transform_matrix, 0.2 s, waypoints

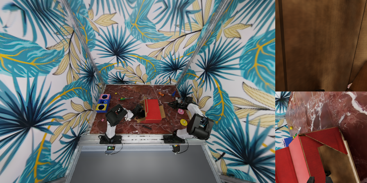R 312 -297 149, 49 68 -54, -30 -45 -84, 13. L 240 -56 13, 11 -78 -61, 8 -61 79, 0. Camera -105 62 890, 63 -2 -78, -1 -100 2
right matrix: 0.821 -0.298 0.487 0.312 -0.570 -0.454 0.685 -0.297 0.017 -0.840 -0.542 0.149; gripper: 0.013
left matrix: 0.990 0.084 0.110 0.240 0.139 -0.607 -0.783 -0.056 0.001 0.790 -0.612 0.013; gripper: 0.000

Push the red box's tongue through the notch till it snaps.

right matrix: 0.860 -0.289 0.421 0.291 -0.511 -0.491 0.706 -0.298 0.003 -0.822 -0.570 0.132; gripper: 0.000
left matrix: 0.986 0.127 0.110 0.237 0.166 -0.643 -0.748 -0.048 -0.025 0.755 -0.655 0.002
